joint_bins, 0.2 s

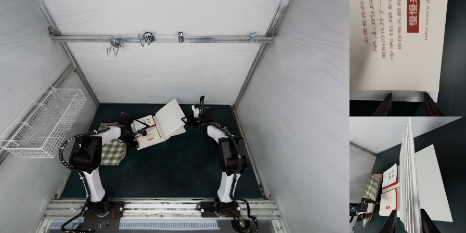R joints 7 111 74 0 -37 28, 492 -130 145, 55 69 -48, 24 -67 -70, 32. L joints -10 113 72 -38 14 56, 378 199 16, 13 -27 -95, -92 -40 -1, 43. Camera -106 -63 915, 63 0 -78, 0 -100 0

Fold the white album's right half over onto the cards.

148 115 123 127 167 118 88 128 128 128 128 128 128 120
